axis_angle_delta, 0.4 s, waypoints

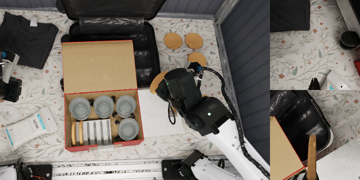R 270 -186 235, 67 9 -74, -41 -78 -47, 7. L 292 306 182, 54 -15 -83, -26 -97 1, 0. Camera 1 7 886, 35 -13 -93, -4 -99 12

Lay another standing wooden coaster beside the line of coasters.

right position: 9.8 -8.5 -4.2; rotation: 0.76 -0.31 -0.57 30.0; gripper: 0.0
left position: 0.0 0.0 0.0; rotation: 0.28 -0.96 -0.03 0.1
